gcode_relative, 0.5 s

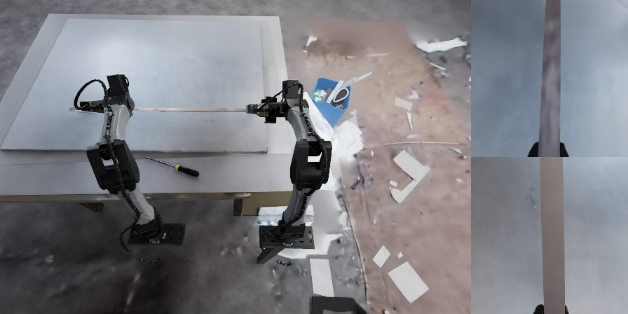R 468 -121 179, 40 69 -60, 82 1 57, 11. L 440 463 203, 39 67 -63, 82 5 57, 11. Camera -181 -32 989, 47 -1 -88, 2 -100 2

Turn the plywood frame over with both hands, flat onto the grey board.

T1 G91 G1 X2.5 Y0.2 Z-46.6 A-0.3 B-2.8 C0.2 S0.0
T2 G91 G1 X-0.8 Y0.2 Z-47.7 A-0.1 B-3.0 C0.4 S0.0
